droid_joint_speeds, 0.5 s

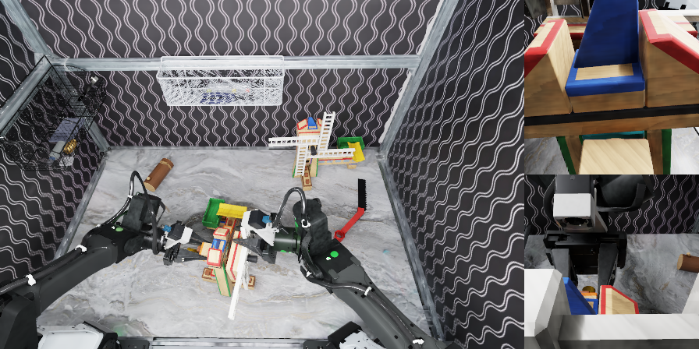R joints 30 59 43 -3 -46 -21, 217 -46 274, 21 95 -23, 98 -19 9, 30. L joints -15 78 46 -19 71 56, 209 49 202, -15 -95 -27, -98 18 -9, 31. Camera -101 -108 914, 62 1 -79, 1 -100 -1

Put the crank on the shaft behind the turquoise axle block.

[0.03, 0.02, 0.01, 0.02, 0.03, 0.01, 1.00, 0.00, 0.00, 0.00, 0.00, 0.00, 0.00, 1.00]
